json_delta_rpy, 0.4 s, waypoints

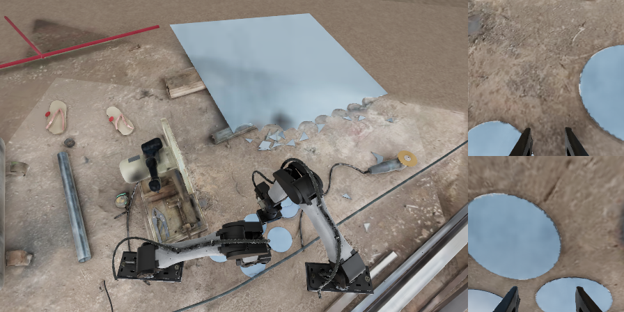R 256 -106 55, -11 5 -99, 40 -91 -9, 51. L 184 29 45, 68 21 -70, 14 -98 -16, 31. Camera -111 44 1224, 52 1 -85, 5 -100 2

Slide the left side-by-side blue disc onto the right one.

{"right": {"position": {"x": 20.2, "y": 2.6, "z": 9.3}, "rotation": {"roll": -0.4, "pitch": -4.0, "yaw": -0.3}, "grip": 0.54}, "left": {"position": {"x": 20.3, "y": 8.7, "z": 1.5}, "rotation": {"roll": -3.8, "pitch": -6.0, "yaw": 5.7}, "grip": 0.34}}
